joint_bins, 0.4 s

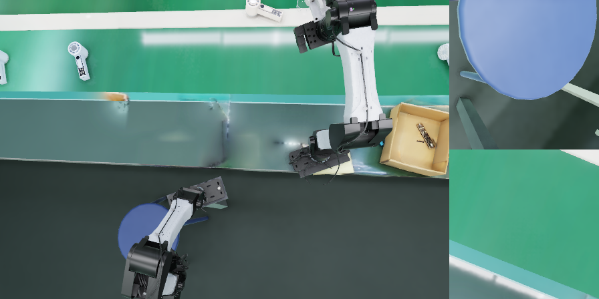R joints -13 77 95 -83 -6 -12, 277 -278 297, 44 0 -90, 0 -100 0, 95. L joints 148 126 45 -19 30 32, -158 426 -115, 38 35 -86, 78 38 50, 95. Camera -136 37 1037, 25 4 -97, -32 -94 -12

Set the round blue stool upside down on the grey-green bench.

128 128 128 128 128 128 255 167 199 173 113 158 144 255
